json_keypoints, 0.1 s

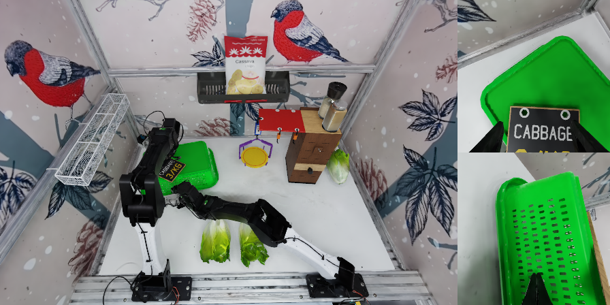R 381 319 48, 62 68 -38, 54 -3 84, 0. L 457 374 164, 25 51 -82, 91 -42 2, 69. Camera -130 67 884, 66 0 -75, -2 -100 -1
{"right": {"points": [305.7, 236.9, 93.0, 375.2, 319.2, 39.2, 386.0, 318.6, 56.0]}, "left": {"points": [427.4, 312.3, 262.8, 497.6, 355.1, 164.9, 417.1, 392.3, 163.5]}}

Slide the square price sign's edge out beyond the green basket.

{"right": {"points": [303.8, 238.4, 94.5, 373.6, 320.7, 41.0, 384.4, 320.1, 57.9]}, "left": {"points": [429.1, 311.3, 257.8, 498.3, 353.9, 158.7, 416.8, 391.5, 158.6]}}
